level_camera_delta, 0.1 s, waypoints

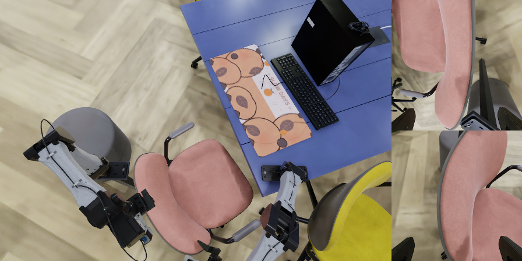R -9 900 -131, -63 59 50, 52 -15 84, 92. L -196 830 25, 20 98 9, -80 21 -55, 92. Camera 978, 0 93 36, 100 0 0

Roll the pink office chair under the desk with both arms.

R524514484497497493500 L495521496504502500500
